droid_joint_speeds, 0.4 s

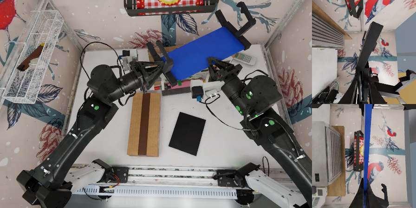R joints 28 62 61 1 -1 -91, 340 -122 403, 88 48 0, 0 1 100, 4. L joints -28 73 67 6 32 -91, 320 34 404, 51 -86 0, -1 0 100, 20. Camera 0 5 853, 39 8 -92, 3 -100 -8

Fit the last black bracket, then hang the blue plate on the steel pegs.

[0.03, 0.00, 0.00, 0.00, -0.08, -0.01, 1.00, -0.06, 0.08, 0.04, 0.02, -0.08, -0.01, 1.00]
